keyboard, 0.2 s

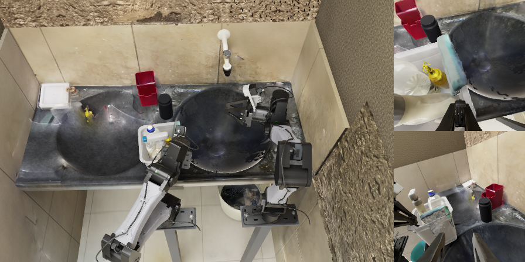R 116 1040 766, -97 2 23, 22 25 94, 34. L -67 1102 629, 8 63 77, 99 7 -15, 12. Camera 1290, 0 84 54, 100 0 0

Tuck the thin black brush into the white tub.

L> a2 w2 q1 x3
